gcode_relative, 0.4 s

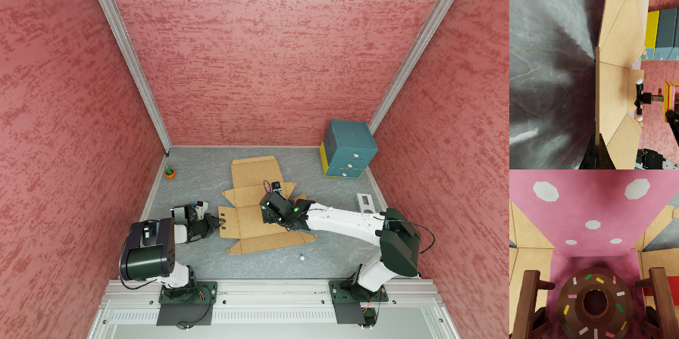R 278 -16 121, 62 10 -78, 20 -98 2, 80. L 258 206 42, 44 -77 -46, 13 -45 88, 2. Camera -130 85 869, 64 -2 -77, -1 -100 2

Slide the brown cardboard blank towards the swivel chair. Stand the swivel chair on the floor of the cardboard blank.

T1 G91 G1 X0.4 Y1.2 Z-19.1 A0.1 B0.0 C-0.1 S69.8
T2 G91 G1 X0.1 Y0.3 Z0.1 A0.0 B-0.3 C-0.2 S0.0
